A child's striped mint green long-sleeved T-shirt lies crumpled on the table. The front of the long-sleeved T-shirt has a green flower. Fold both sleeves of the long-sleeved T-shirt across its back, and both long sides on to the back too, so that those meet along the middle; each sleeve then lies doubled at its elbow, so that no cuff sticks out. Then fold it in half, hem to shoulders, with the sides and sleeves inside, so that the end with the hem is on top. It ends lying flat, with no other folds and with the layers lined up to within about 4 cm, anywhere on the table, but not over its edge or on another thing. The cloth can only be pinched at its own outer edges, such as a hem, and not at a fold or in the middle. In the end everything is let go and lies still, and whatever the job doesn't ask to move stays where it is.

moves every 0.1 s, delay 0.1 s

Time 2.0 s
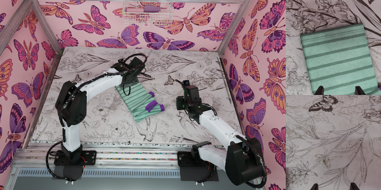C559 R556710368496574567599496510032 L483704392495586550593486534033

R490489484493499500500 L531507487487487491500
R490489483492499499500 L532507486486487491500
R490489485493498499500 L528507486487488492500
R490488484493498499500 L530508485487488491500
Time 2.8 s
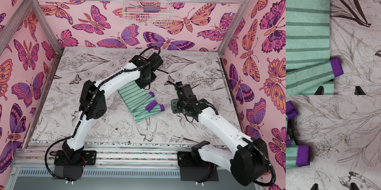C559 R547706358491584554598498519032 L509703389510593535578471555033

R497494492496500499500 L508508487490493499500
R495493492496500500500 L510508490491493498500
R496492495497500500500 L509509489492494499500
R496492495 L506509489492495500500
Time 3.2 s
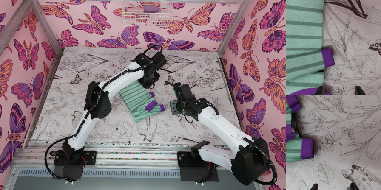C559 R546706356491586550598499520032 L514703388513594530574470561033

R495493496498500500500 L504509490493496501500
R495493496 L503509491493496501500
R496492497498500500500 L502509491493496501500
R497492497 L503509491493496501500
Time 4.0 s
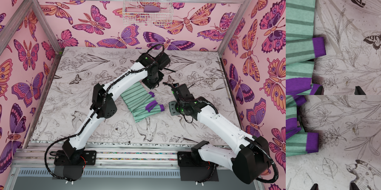C559 R544705353491588547598499522032 L519703387516595527570469565033

R499493501 L494509493496499504500
R499494501 L494509493496499504500
R500497500 L495508494497499504500
L496507496497499503500
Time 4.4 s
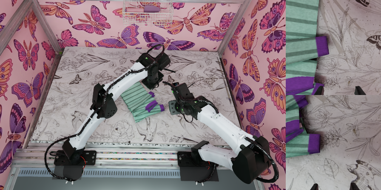C559 R543704354490588547598500521032 L518704386515596525570472566033

L498505498
hold
L499497500
L500496501
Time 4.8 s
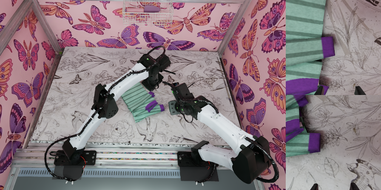C559 R544704353490588547598499521032 L517706385512597523570475567033

L501496501
L501496501
L500496501
L500497501
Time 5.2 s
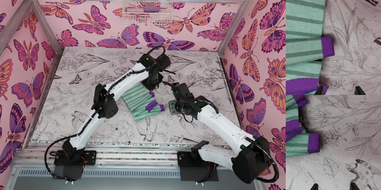C559 R544704354491588547598499521032 L517706386513596523570475567033

L500498501
L500498500
L500498500
R492509506498501500500 L500513503498502499500
R485519511497502500500 L501528505495503498500
R481523515496503500500 L501535506493504498500
R479524517497505500500 L503531509494505497500
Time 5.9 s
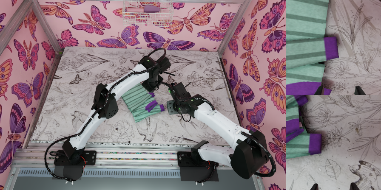C559 R541708355492590544598498521032 L517711385512597519571478567033

R480520518499506501500 L503529511495504497500
R480517518500506502500 L502534508494504499500
R485513515500505502500 L502532505494504500500
R489511513501504502500 L502526504495504501500
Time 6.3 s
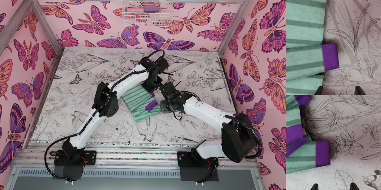C559 R535716359495592539599498517032 L518719387514598514572481567033

R492511511501503502500 L501519504497503501500
R494511508 L500515504497502502500
R495511507500502500500 L496515501496501503500
R496509504 L496514501497501503500
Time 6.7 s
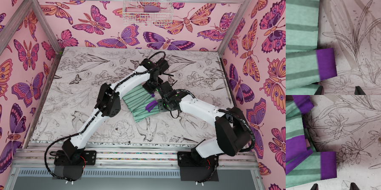C559 R533718362495591540599499515032 L520721388516598514573479566033

R498509503 L493516498496501504500
R499509503 L493516498496501503500
R500510504 L494517499497501503500
R501512502 L495517500497501502500
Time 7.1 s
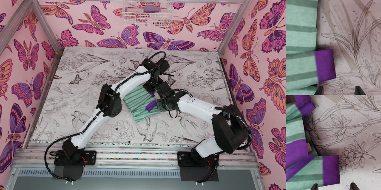C559 R532720363495591541599499514032 L520722388514598512573481566033

R502511500 L495516500498501502500
R503510499 L497512501
R504510497 L497509502
R505510497 L498504503
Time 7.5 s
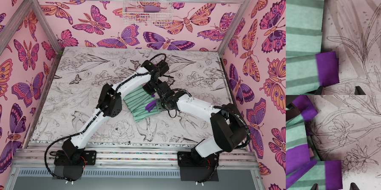C559 R531720364494591541599500514032 L519725387512599511573484566033

R505510496 L498504503
R505510496 L498503502
R505509496 L497504502
R504506497 L498504500
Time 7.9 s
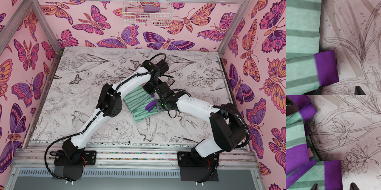C559 R532722363495591540599499514032 L519725388513599511574483565033

R503503499 L498504499
L499502498
L500501499
hold
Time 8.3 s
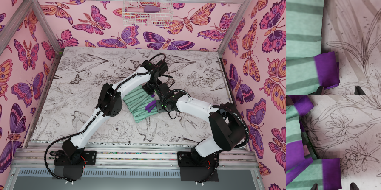C559 R532723363495592540599499514032 L518726388512599511574484565033

hold
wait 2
R501502501 L499497500
R501505501500498500500 L497496500
R502507502500497500500 L494497502
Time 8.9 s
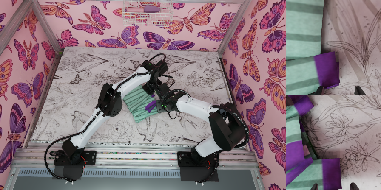C559 R532723363495591540599499514032 L518726388512599510574484565033

R502508503500496500500 L492498503
R500505503500496501500 L493496503
R498502502500497501500 L496492503
R496500501499497502500 L499490501
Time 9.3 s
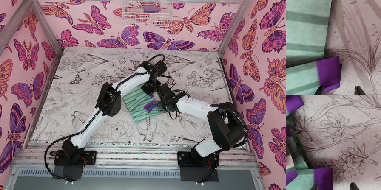C559 R534725363496591540599498515032 L516729389511599509574486566033

R497500500499498502500 L501489500
R497500500 L500489500
R497500500 L500488500
R497500500 L500489500
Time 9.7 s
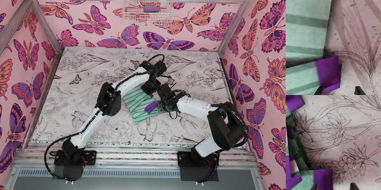C559 R533725363495591540599499516032 L516729389511599509574486566033

R498500500 L501490500
L501494500
L501498500
hold
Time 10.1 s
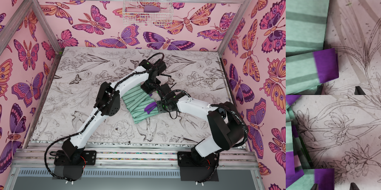C559 R533725363494592539599500517032 L516726389512599511574484565033

hold
hold
hold
hold
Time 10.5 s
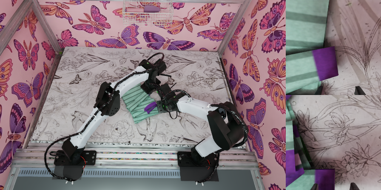C559 R533725363493592539599500517032 L516726389512599511574484565033

hold
hold
hold
L500503499
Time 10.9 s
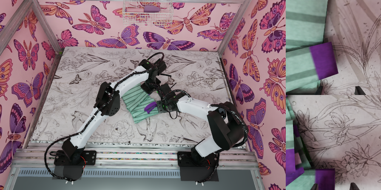C559 R533725363493592539599500517032 L516725389513599511574483565033

L499504499
L499504499
L499504499
L499504499
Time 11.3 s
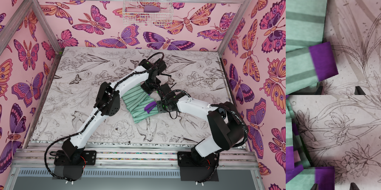C559 R533725363493592539599500517032 L517725389513599511574483565033

L499503499
L499503499
L499503499
L500503499
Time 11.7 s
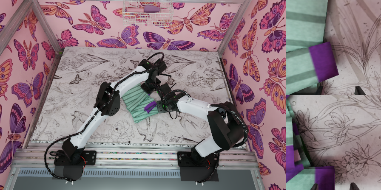C559 R533725363493592539599500517032 L516725389513599511574483565033

hold
hold
hold
hold
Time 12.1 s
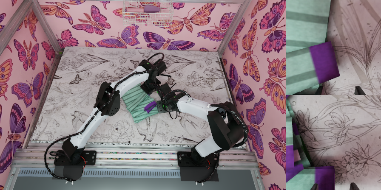C559 R533725363493592539599500517032 L516726389512599510574484566033

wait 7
R499500499 L496500503500499500500
R499500498 L493499505500498500500
R499500497 L493500505
R499500497 L490499506499497500500
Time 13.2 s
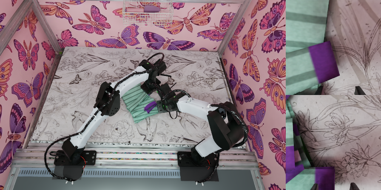C559 R533725363493592540599500517032 L516726389512599510574484566033

R499500496 L489498507500496500500
R499500496 L488498507500496500500
R499500496 L491497506500497500500
R499500495 L493494506501497499500
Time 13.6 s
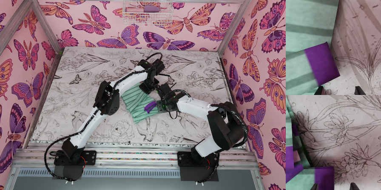C559 R533725364494592540599500517032 L514728390511599510573485567033

R498500493 L495494506501497499500
R498500493 L496494504
R499500494 L496493503
R501500495 L496493503
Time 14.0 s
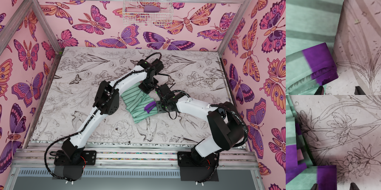C559 R532725363493591540599500517032 L513728391511599510572485568033

R502500495 L496493503
R502500495 L496494503
R502500495 L496493503
R502500495 L497493503
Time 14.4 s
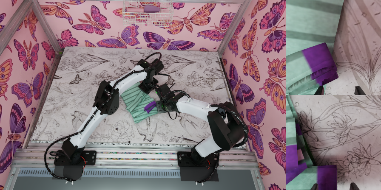C559 R532724363493591541599500517032 L513728391511599510571485568033

R502502495 L498493502
R503503496 L499493501
R502503497 L500493500
R501502498 L500494500
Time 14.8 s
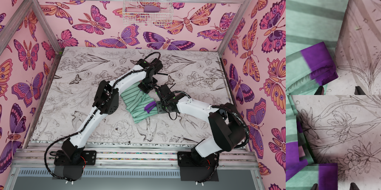C559 R532725362494591540599500517032 L512728392511599510570485569033

L500496500
hold
hold
hold
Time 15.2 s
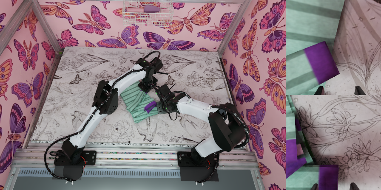C559 R532725362494592540599500516032 L512726392512599511570484569033

hold
hold
hold
hold
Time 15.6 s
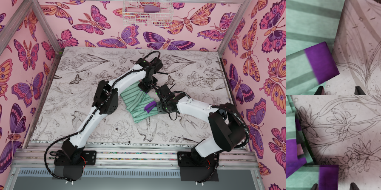C559 R532725362494592540599500517032 L512726392512599511570484569033

hold
hold
hold
L499495499500500500492
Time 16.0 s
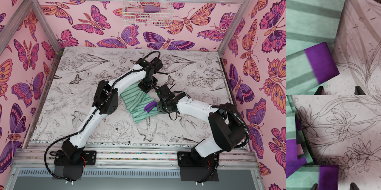C559 R532725362494592540599500517032 L512726392512599511570484569033

L499489498500500500492
L495489501501494500500
L493489504502490499500
L492490508503487498500
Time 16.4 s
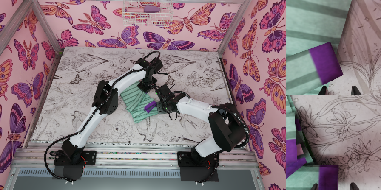C559 R532725362494592540599500517032 L511726391510599509568486572026

L494492509504489498500
L495495511504489498500
L495496511504489498500
L495496511504488498500
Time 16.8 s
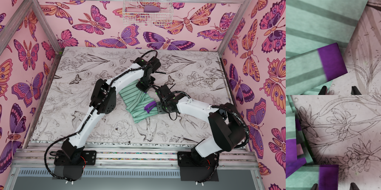C559 R532725362494592540599499517032 L508725392510599511561485578026

L494495512505488498500
L496494512505490498500
L498494510504494498500
L501494509504496498500
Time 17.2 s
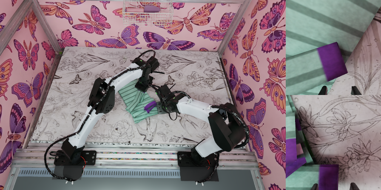C559 R532725362494592540599499517032 L506725393509599513553484583026

L501495507503498499500
L501495506503498499500
L501495506503499499500
L501495505503499499500
